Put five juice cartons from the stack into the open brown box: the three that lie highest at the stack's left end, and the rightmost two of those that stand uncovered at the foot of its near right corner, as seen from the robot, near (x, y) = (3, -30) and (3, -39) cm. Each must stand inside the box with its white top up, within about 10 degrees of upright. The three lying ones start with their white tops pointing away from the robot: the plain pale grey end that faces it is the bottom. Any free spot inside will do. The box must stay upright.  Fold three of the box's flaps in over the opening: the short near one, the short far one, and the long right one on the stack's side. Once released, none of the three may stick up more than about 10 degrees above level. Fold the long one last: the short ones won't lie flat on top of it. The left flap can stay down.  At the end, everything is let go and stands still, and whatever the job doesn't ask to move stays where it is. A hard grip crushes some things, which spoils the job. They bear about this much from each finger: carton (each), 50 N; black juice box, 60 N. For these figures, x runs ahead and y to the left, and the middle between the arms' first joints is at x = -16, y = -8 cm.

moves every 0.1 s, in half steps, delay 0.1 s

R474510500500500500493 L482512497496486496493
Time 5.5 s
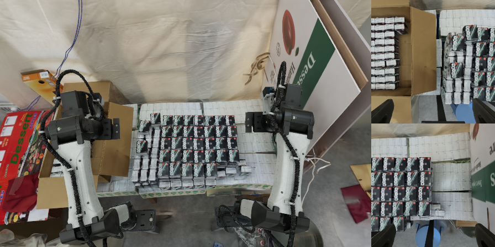C560 R571661348497587549600502502093 L434660337496588547600501506093

R450520501502500500493 L466524494493470491493
R426526495504498500486 L457532491491460489486
R423518489508504499486 L457534491491458487486
R443504490512508499486 L464528496493464489486
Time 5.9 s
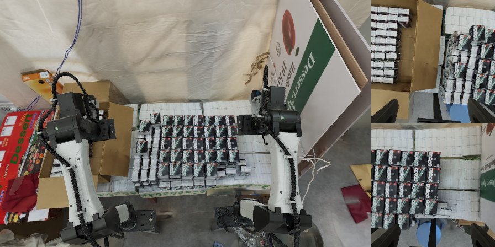C560 R558668346494589545600502509075 L429665335494591541597496522074

R444504492514512501487 L464526496493464491486
R442510494512512501491 L464526498493462491488
R444512494512510501500 L466526496495466492494
R442510494512512501500 L462526493493464491500
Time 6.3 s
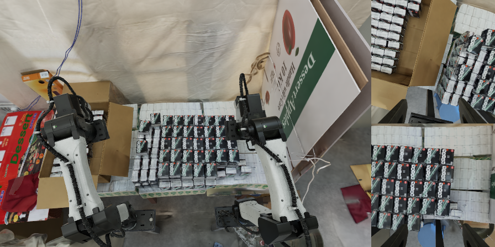C560 R548672344494589546599501510065 L424668335492593537593494537061

R442510494512514501500 L462528493493462491500
R444508494512512501500 L464526496493464491500
R444510494512512503500 L464528494493464491500
R442514496512514503500 L462528491493462491500
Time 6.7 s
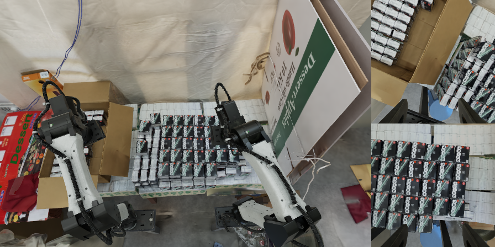C560 R536676341495588548599501510065 L419673333490595531584491554061

R444514496512512503500 L464526492492466493500
R440518498510512501500 L464528492491464491500
R436524500508512501500 L462530491491462491500
R440524500508512501500 L465528490491464491500
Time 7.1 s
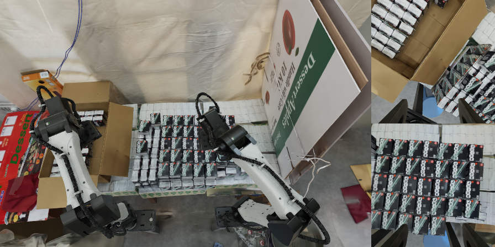C560 R526679339494587550599501510065 L414676333490596526574490566061

R438526498508512501500 L465530490491464491500
R436524498510512501500 L465530488491462491500
R440522498508510501500 L467530488491466491500
R438524496508510501500 L467530488491464491500
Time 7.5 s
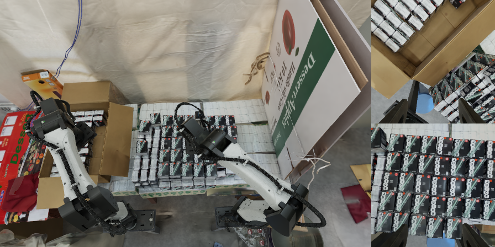C560 R513684337494586550599500510065 L409680331490597520560489580061

R436526496508510501500 L465532488489462491500
R440520496510510501500 L469530488491464491500
R436520498510510501500 L467530486489464491500
R432516497510510503500 L465530486489462491500
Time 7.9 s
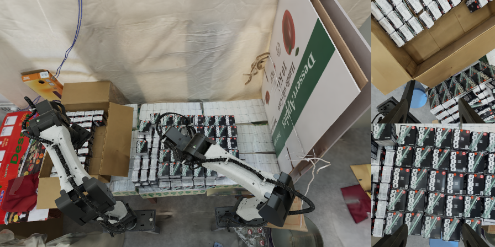C560 R504690334496586550599499510065 L405684330492598515547490588061

R436510500510508503500 L469526486489466491500
R430506501512508505500 L467526486489464491500
R426504503514508507500 L465522486490462493500
R430502503512506507500 L467516488490464493500
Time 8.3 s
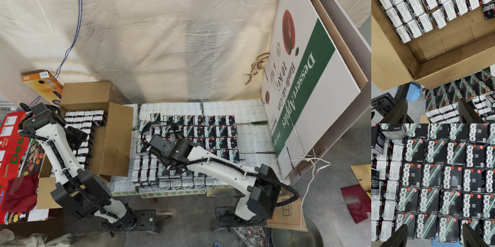C560 R494696332497586551600498509065 L400690329496600509531493595061

R425506505512506505500 L465516488490464493500
R423506509512506505500 L463516489490462493500
R429502509512506505500 L467516488490466493500
R427506509510504503500 L467518488490464493500
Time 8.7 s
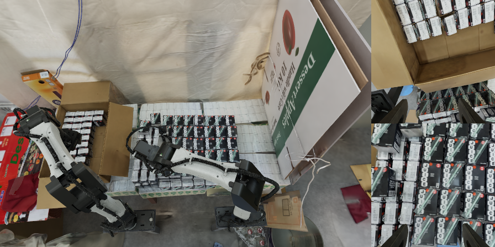C560 R482700332496585552600499510065 L394693328498600505513495599061

R425508513510504503500 L465518486489462491500
R431504513510504503500 L469516486488464493500
R431510511510504501500 L481508487490476495500
R431508511510504501500 L497500488492486495500
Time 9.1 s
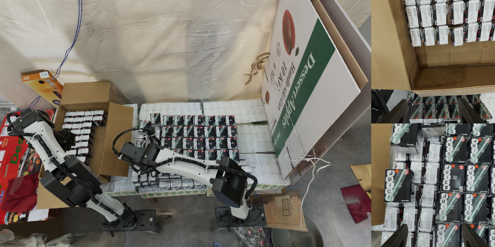C560 R471704333495585553600500509065 L389697328501600502498498600061

R433506512510502501500 L501494488494492498500
R445510512508502497500 L501494488494494498500
R457510513508504497500 L501496488494496498500
R465508512508504497500 L503496488494496498500
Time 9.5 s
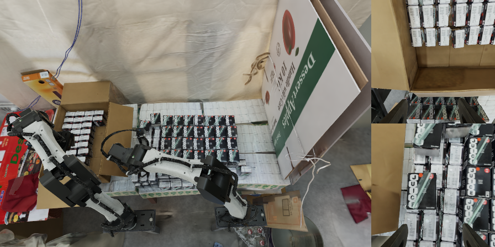C560 R459706335493583555600502510065 L389697328500600502495498600061

R475508508506502494500 L503496486494498498500
R482504507506502494500 L505498488494498496500
R489504507506502494500 L505500490494500498500
R499508508506502494500 L504502494
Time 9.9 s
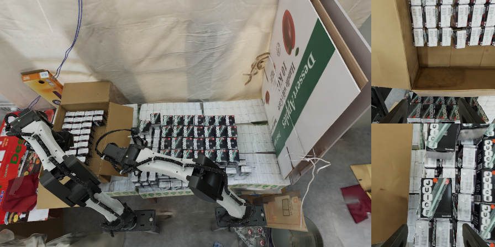C560 R455708336493583555600503509065 L389696327501600500494500600061

R505510510506502494500 L502502496
R507514513505502492500
R509520515505502492500
R511520515505502492500
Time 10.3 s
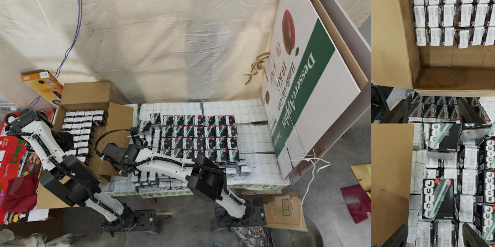C560 R455708336492583556600503509064 L389696326501600499494501600061

R509520511505502492500
R511518511505502490500
R511516511505502490500
R511514511505502490500
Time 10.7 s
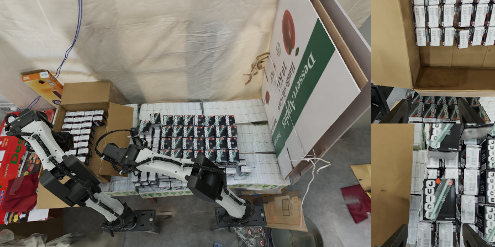C560 R455709336492583556600503509064 L389696326501600499494501600061

R511514511505502490500
R511512509505502492500
R510506507502500494500
R508502505
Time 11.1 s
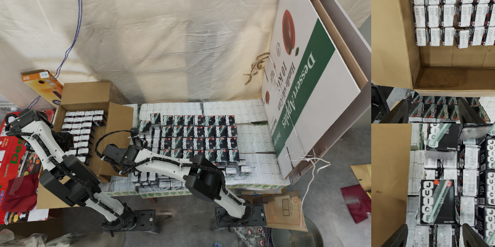C560 R455711337495582557600500509064 L389696326501600499494501600061

R506500504
R504500502
hold
hold
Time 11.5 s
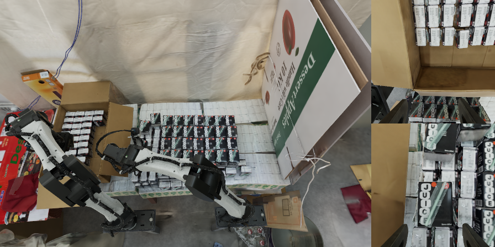C560 R456711338495582558600499509064 L389696326501600499494501600061

hold
R497510508
R495518516500502500500
R493522520
R491522519
R489514515
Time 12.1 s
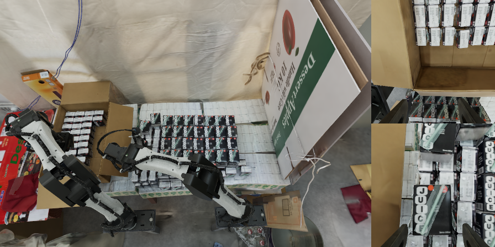C560 R456715340498582557600497508064 L389696326501600499494501600061

R487508513
R489510511
R491514507
R496518506
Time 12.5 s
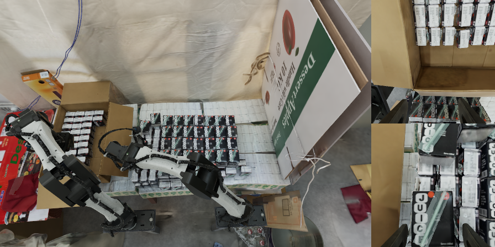C560 R456716341497582558600498508064 L389696326502600499494501600061

R494516506
R492510503
R490504503
R490502501
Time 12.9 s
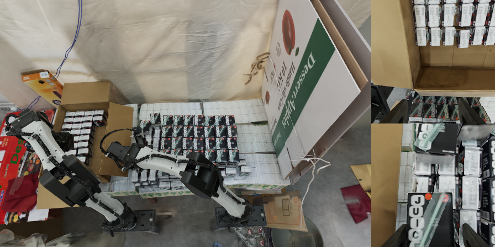C560 R457717342497582558600498508064 L389696326502600499494501600061

R492502501
R492502501
R492502501
R494502502
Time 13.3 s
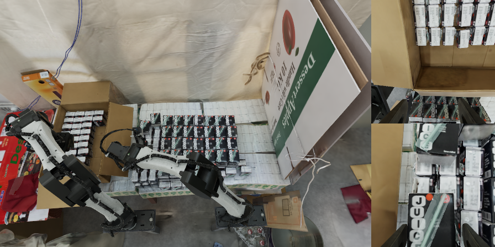C560 R456717342497581558600498508064 L389696326502600499494501600061

R496502500
R496502500
R498504498
hold
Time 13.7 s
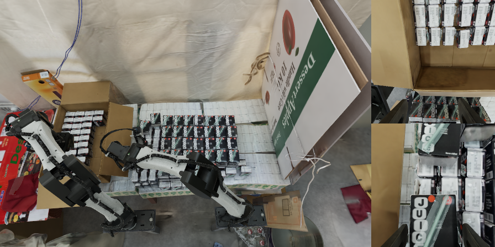C560 R456718342496581558600499508064 L389696326502600499494501600061

hold
hold
R498500498498500500493
R500498498498500500493
R500498498498500500486 L502500502
